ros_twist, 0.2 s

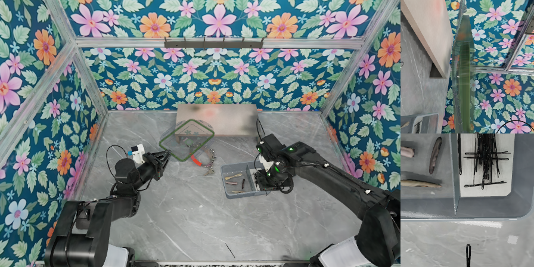R 255 -165 126, 10 5 -99, 11 -99 -4, 1. L 358 186 183, 77 -63 -10, 9 -6 99, 11. Camera -117 69 886, 63 0 -78, 0 -100 0

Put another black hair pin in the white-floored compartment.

right_twist: {linear: {x: 0.187, y: -0.025, z: -0.049}, angular: {x: -0.02, y: -0.04, z: 0.01}}
right_gripper: {position: 0.000}
left_twist: {linear: {x: 0.000, y: 0.000, z: 0.000}, angular: {x: 0.00, y: 0.00, z: 0.00}}
left_gripper: {position: 0.000}
